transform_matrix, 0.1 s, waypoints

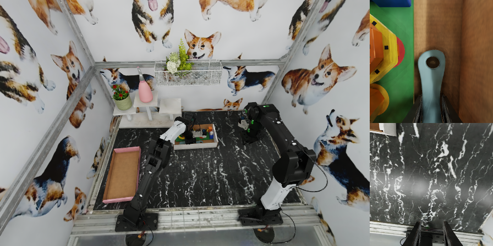R 320 -276 194, -1 1 -100, 19 -98 -1, 28. L 448 -8 20, 1 -40 -92, -100 -3 1, 24. Camera -121 78 895, 65 -3 -76, -4 -100 0
right matrix: 0.982 0.190 -0.013 0.320 0.191 -0.982 0.006 -0.276 -0.012 -0.008 -1.000 0.194; gripper: 0.028
left matrix: 0.032 -0.999 0.008 0.448 -0.914 -0.033 -0.403 -0.008 0.403 0.005 -0.915 0.020; gripper: 0.024

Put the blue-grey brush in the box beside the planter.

right matrix: 0.979 0.201 -0.012 0.320 0.201 -0.979 0.015 -0.277 -0.008 -0.017 -1.000 0.193; gripper: 0.027
left matrix: 0.039 -0.999 -0.028 0.440 -0.925 -0.025 -0.379 -0.006 0.378 0.041 -0.925 0.003; gripper: 0.000
